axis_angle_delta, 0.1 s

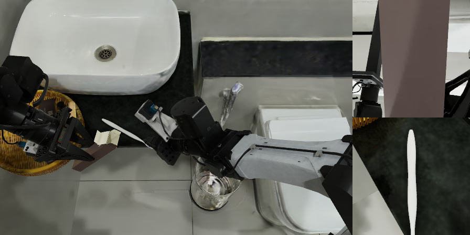R 296 51 77, 39 69 -61, 86 -50 -2, 35. L 222 171 158, -13 -68 -72, 99 -12 -7, 27. Camera 0 -2 701, 49 -1 -87, 0 -100 1

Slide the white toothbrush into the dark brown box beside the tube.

right position: 1.7 3.1 -1.6; rotation: 0.19 -0.98 0.05 0.9; gripper: 3.6
left position: 0.0 0.0 0.0; rotation: 0.19 -0.57 0.80 0.1; gripper: 2.5
